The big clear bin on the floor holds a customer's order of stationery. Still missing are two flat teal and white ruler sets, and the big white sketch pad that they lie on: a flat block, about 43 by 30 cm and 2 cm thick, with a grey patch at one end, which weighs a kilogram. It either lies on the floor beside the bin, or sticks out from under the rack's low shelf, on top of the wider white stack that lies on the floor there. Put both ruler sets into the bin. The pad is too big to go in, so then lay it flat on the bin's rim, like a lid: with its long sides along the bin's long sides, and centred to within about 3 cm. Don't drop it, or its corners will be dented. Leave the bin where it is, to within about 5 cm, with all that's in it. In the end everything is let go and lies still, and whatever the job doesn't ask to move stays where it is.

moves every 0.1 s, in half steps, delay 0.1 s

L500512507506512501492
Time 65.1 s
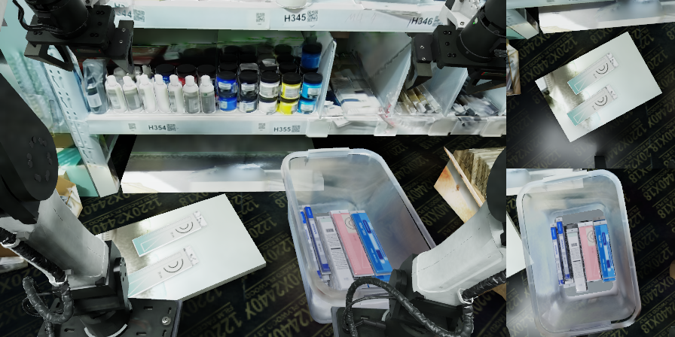C543 R578562370502590544600501494094 L443560376503589546600499496094

L498526515512524504492
L494562513515536505495
L490580506521546503500
L486596500524550504500
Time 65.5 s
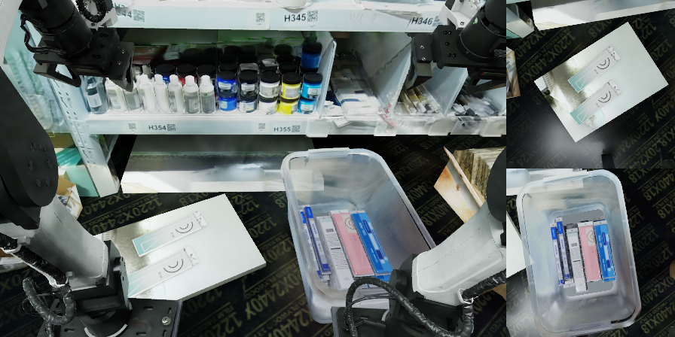C543 R578562370502590544600501494094 L441573375507590542599500485087

L485602502524554504500
L484606505525556506500
L482608509525556506500
L482610509526556507500
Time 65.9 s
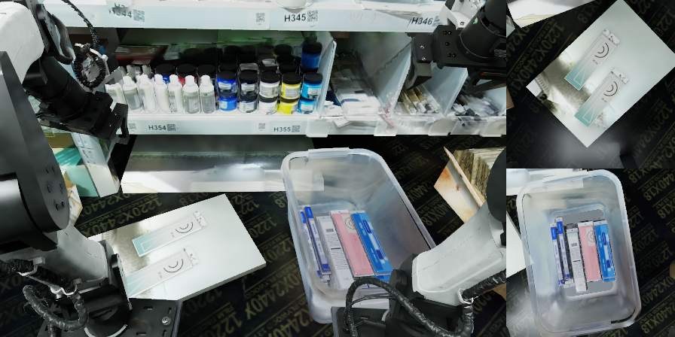C543 R578562370502590544600501494094 L436597370515590540594500465087

L480610510526556507500
L476618510523556507500
L473626510519554507500
L474628507519554507500
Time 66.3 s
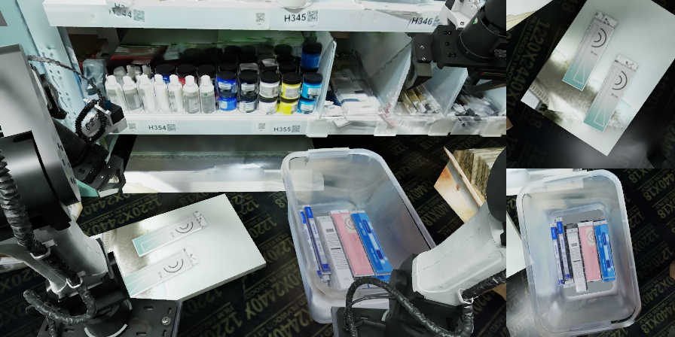C543 R578562370502590544600501494094 L432619367523590537584502445087

L475628506519554507500
L474628504518552505500
L473630503518550505500
L474632500517546504500
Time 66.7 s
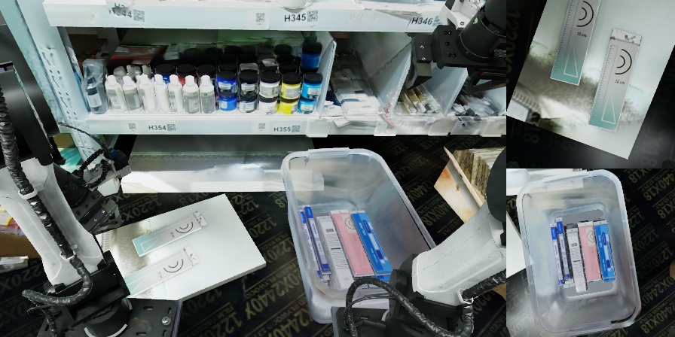C543 R578562370502590544600501494094 L427643364529591531569502428087

L475634497515542502500
L479634492514534500500
L480632491512528500500
L480618498513520499500
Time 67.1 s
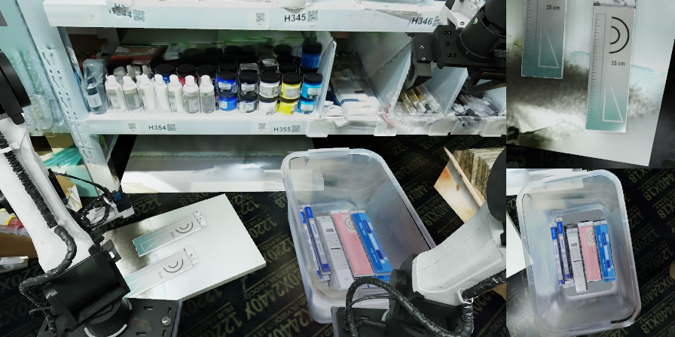C543 R578562370502590544600501494094 L425667359535590524557500418087

L478606502511514498500
L484584501510508496500
L492570495506504494500
L502548492502502492500
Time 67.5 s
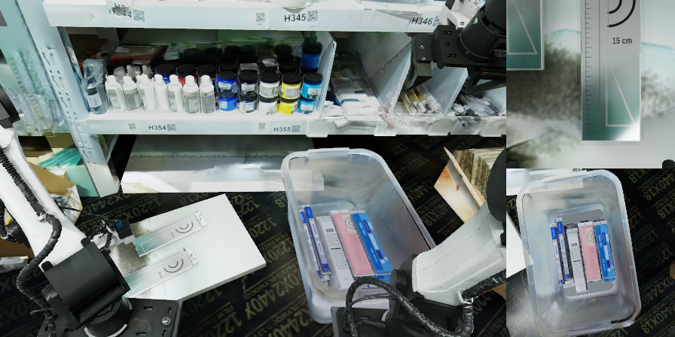C543 R578562370502590544600501494094 L422682358536590524553502415087

L510536489500500488500
L512518493501500490500
L513508494501498490500
L516500495501498490500
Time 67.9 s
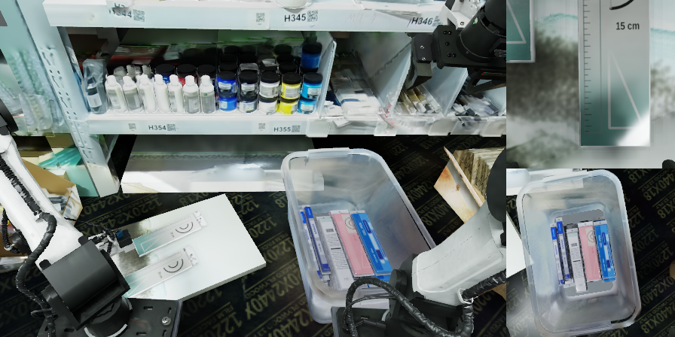C543 R578562370502590544600501494094 L421688357536590525552502415087

L517500494500498488500
L518500491497498488500
L520498490497498488500
L520498490497500488500
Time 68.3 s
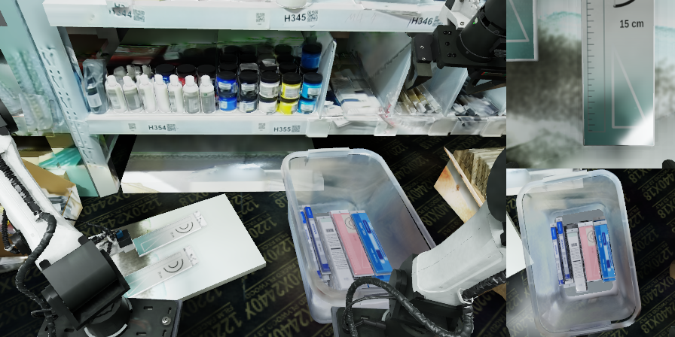C543 R578562370502590544600501494094 L421689357535590525552503415087

L519498493498500489500
L516498492498500489500
L513498494497500492500
L507498496
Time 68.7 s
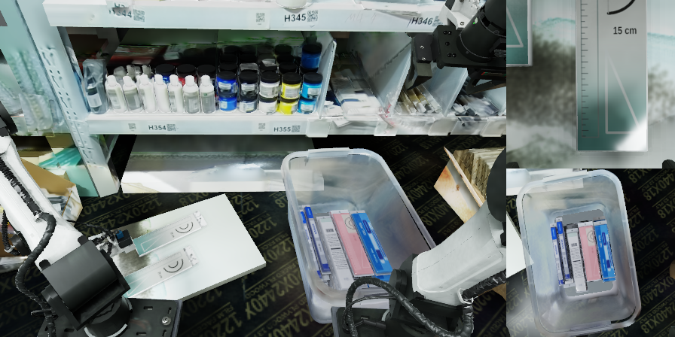C543 R578562370502590544600501494094 L423689357539589525553500415087

L503498498
hold
hold
hold
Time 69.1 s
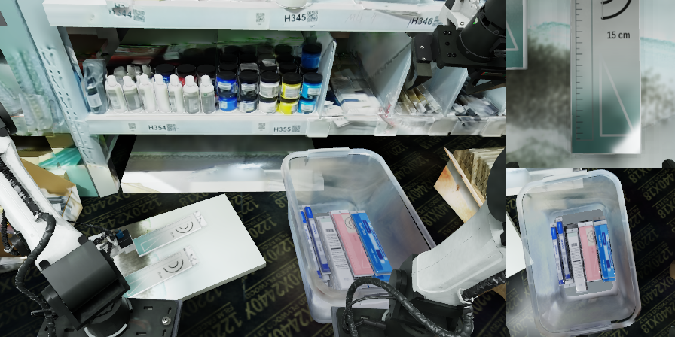C543 R578562370502590544600501494094 L423688356540588524553499415087

hold
L501510509502498503500
L505520518506496506500
L517534523506494506500
L525542529507494507500
L534544531506494506500
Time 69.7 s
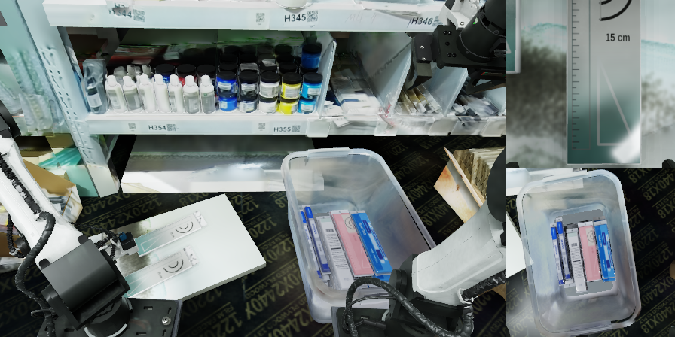C543 R578562370502590544600501494094 L426692357540588524553499415087

L535544533506494506500
L531538530505494504500
L528532530505494504500
L519524530506494506500
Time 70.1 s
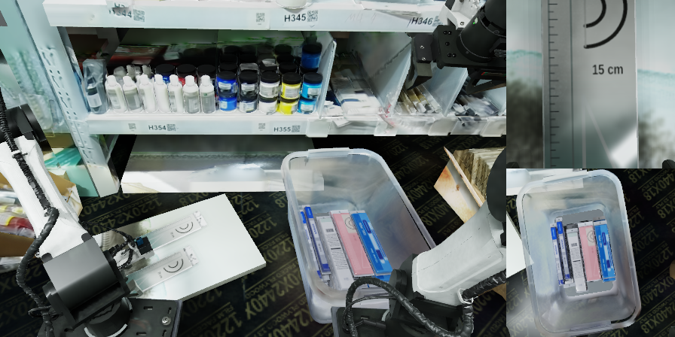C543 R578562370502590544600501494094 L434699358542588522552497415087

L513518532506494506500
L505514530508494505500
L502512525508496505500
L497508521508496505500
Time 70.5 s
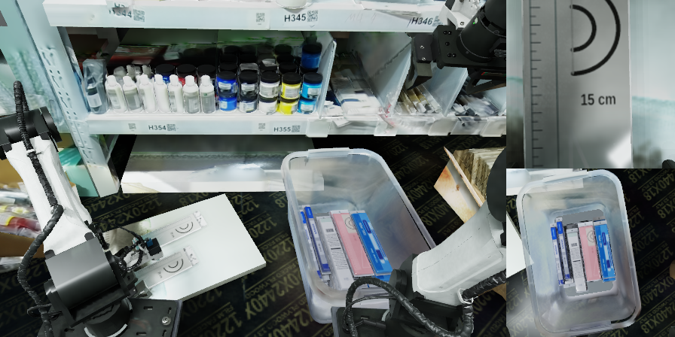C543 R578562370502590544600501494094 L437701359542588521552496415087

L497508521508498505500
L496508519506498506500
L496508519506498506500
L496508519508498505500
L496508519506498506500
L496508519506498506500
L496508519508498505500
L496504519506500506465
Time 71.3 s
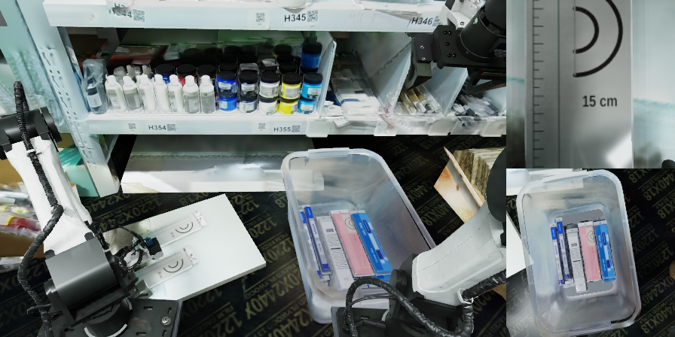C543 R578562370502590544600501494094 L437701359542588522553496415087

L497502518506500506465
L498500515505500504481
L498500511505498504492
L498474508501492502492
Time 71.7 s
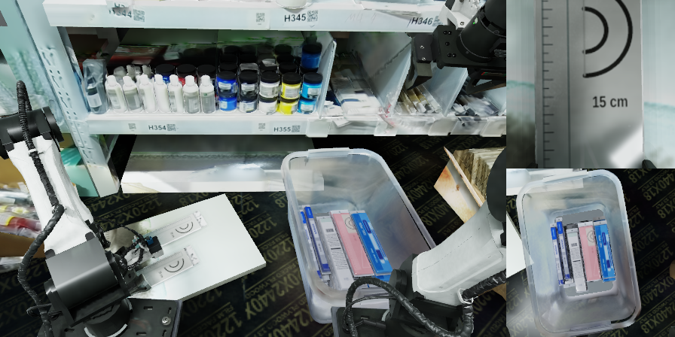C543 R578562370502590544600501494094 L437701361541588523552498415060

L500446507498486501492
L515400524497472502490
L522364550498460504490
L544360567499450506490
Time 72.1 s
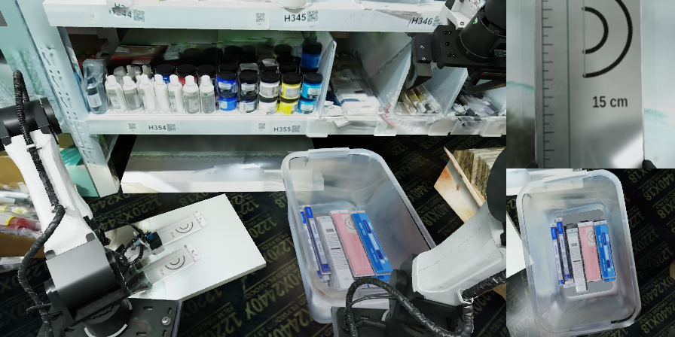C543 R578562370502590544600501494094 L441690361541588523558494419060

L557372568496442505490
L566388555490436506490
L563392555490434511490
L559388560494430513490
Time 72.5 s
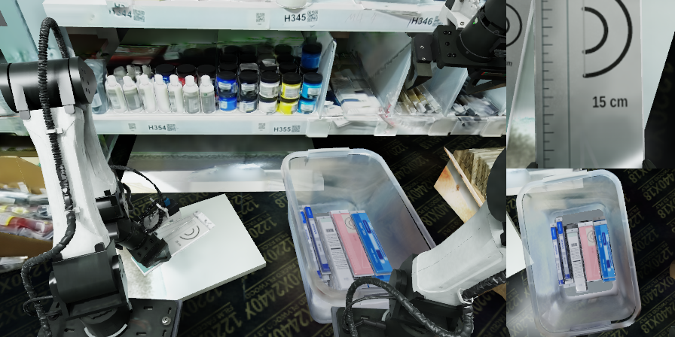C543 R578562370502590544600501494094 L455670367536590526572491431060

L557386564497428514490
L563390559500428514490
L569392561502426515490
L585398564509428514490
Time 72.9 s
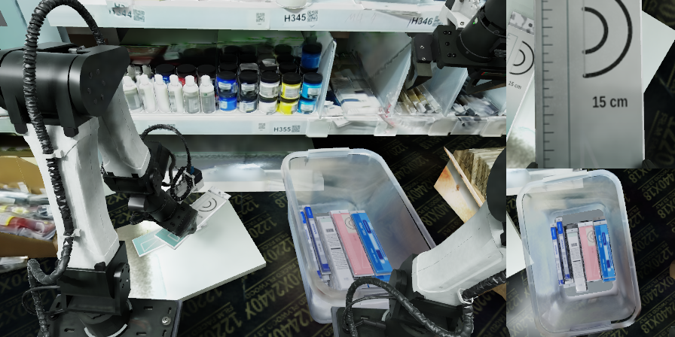C543 R578562370502590544600501494094 L470654374525592529585493448060

L598398568516428511490
L611414555520432509490
L621424546520436506490
L628440535522440505490
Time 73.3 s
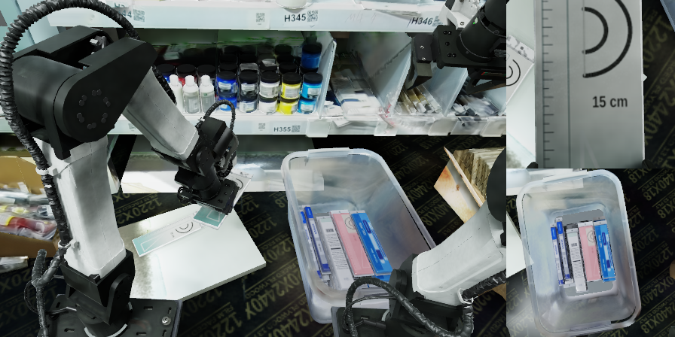C543 R578562370502590544600501494094 L493642378515593534594498465060

L631460524519444504490
L629476513516446507490
L629478509517448508490
L632474511519450507490
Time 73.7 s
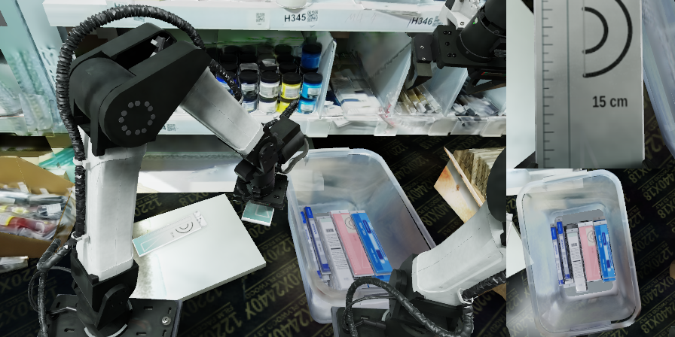C543 R578562370502590544600501494094 L515641377507593535598501478060

L633472508520452506490
L630472508520454506490
L625472506520456506490
L622488510523462502490
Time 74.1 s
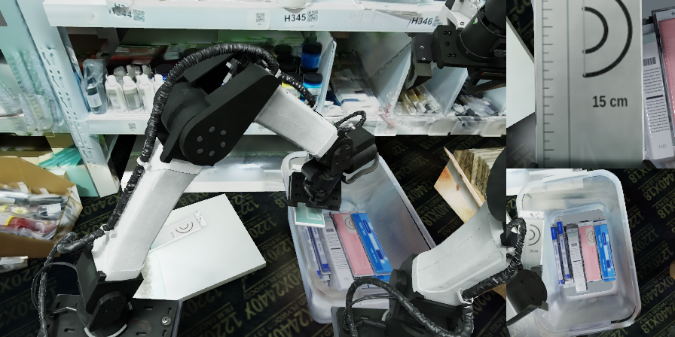C543 R578562370502590544600501494094 L541640375500593536600503493060

L623502515522466498490
L600550520523472495490
L582592524523478492490
L540616522521486496490
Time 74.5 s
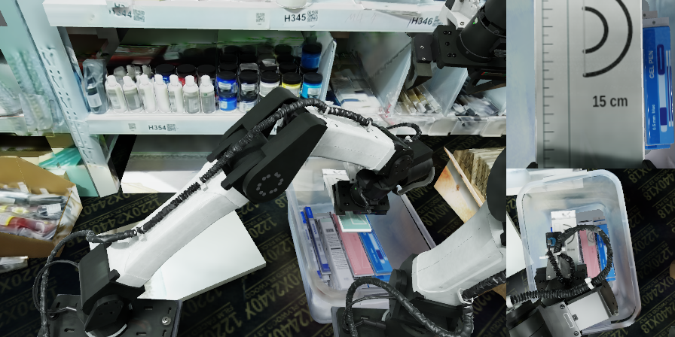C543 R578562370502590544600501494094 L563645374499592538600500504060

L523620526523490495490
L522596531524492490490
L527580535525492487490
L523568533526494488490
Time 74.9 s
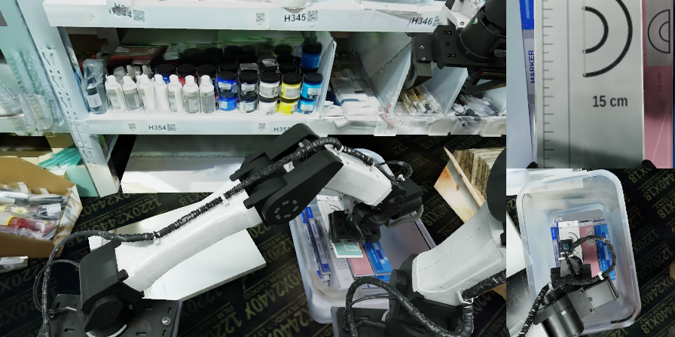C543 R578562370502590544600501494094 L563667372493593536600505506060

L519562530525494491490
L522544531524494490490
L526530533524494490490
L530514536526494488490
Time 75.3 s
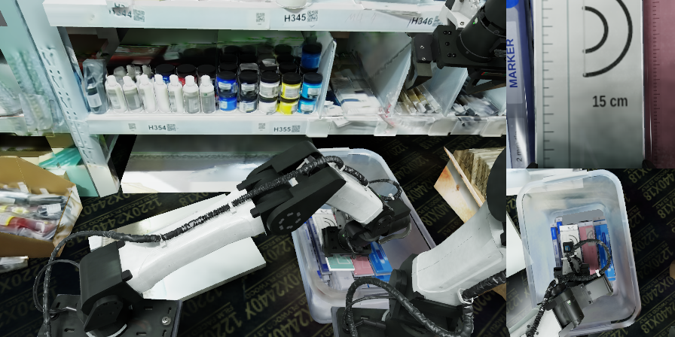C543 R578562370502590544600501494094 L562680372492592537600506506060

L525514529522494491490
L520510525521494492490
L518506522518494491490
L516504521516494492490
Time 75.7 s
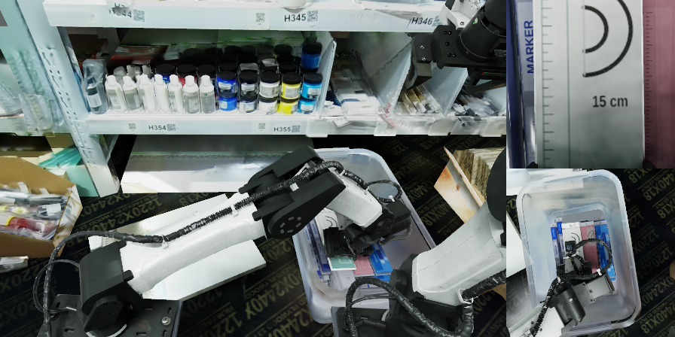C543 R578562370502590544600501494094 L563681373493592540600504507060

L514504519516496492490
L516504518516496492490
L516504518516496492490
L512504519516496495490
L510500515511496495490
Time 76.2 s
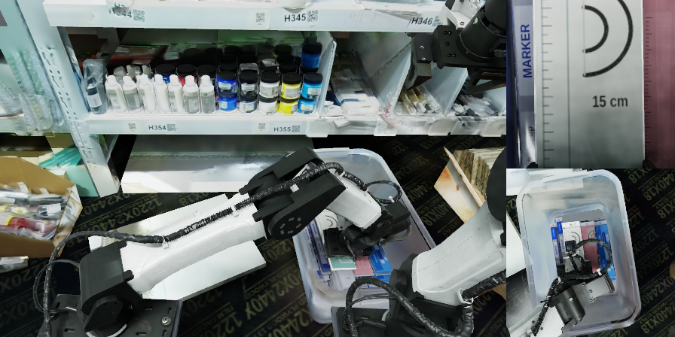C543 R578562370502590544600501494094 L563682375494590543600502508060

L506496510508498497490
L507492507
L505492504
L505492504
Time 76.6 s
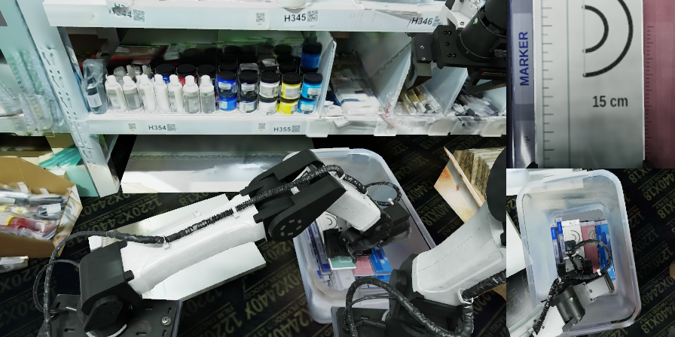C543 R578562370502590544600501494094 L564683376494589545600502509060

L505492504
L505492504
L504494502
L503494501
hold
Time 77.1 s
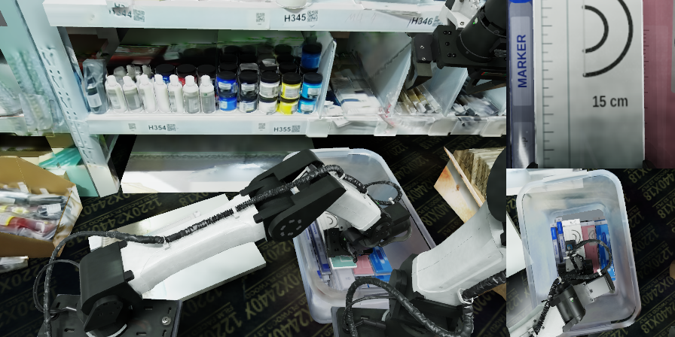C543 R578562370502590544600501494094 L564682376495589545600501509060

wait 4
L502498499500500500526
L502498499500500500526
L500498500500500500518
hold
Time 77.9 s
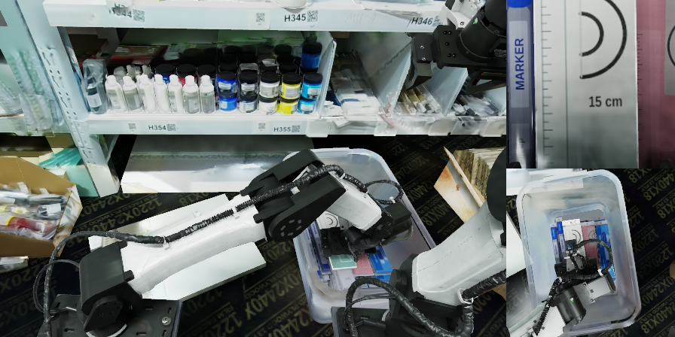C543 R578562370502590544600501494094 L565681376495589546600501509085

hold
L497502499
L491478496498500504500
L484452493497500507500
L480402491495500508500
L479350489495500510500
L500302500498502501500
